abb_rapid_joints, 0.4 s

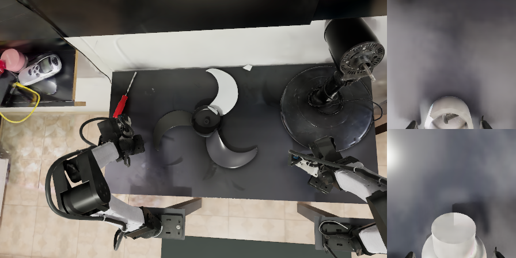R joints 24 100 28 -20 0 -38, 179 -230 27, -1 0 -100, 89 -46 0, 61. L joints 24 111 38 -6 3 11, 275 423 17, 22 5 -97, 22 -97 0, 48. Camera 147 0 1081, 17 18 -97, 3 -98 -18
T_ROB_R: MoveAbsJ [23.7,99.7,28.2,-19.6,0.5,-38.3], vmax, fine, tool0;
T_ROB_R: g_MoveTo 61.0;
T_ROB_L: MoveAbsJ [23.6,110.5,38.4,-5.7,3.0,10.5], vmax, fine, tool0;
T_ROB_L: g_MoveTo 47.7;

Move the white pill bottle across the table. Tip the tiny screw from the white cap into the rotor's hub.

T_ROB_R: MoveAbsJ [23.6,100.0,28.2,-19.4,0.4,-38.3], vmax, fine, tool0;
T_ROB_R: g_MoveTo 60.3;
T_ROB_L: MoveAbsJ [23.4,110.8,39.5,-5.6,3.3,11.2], vmax, fine, tool0;
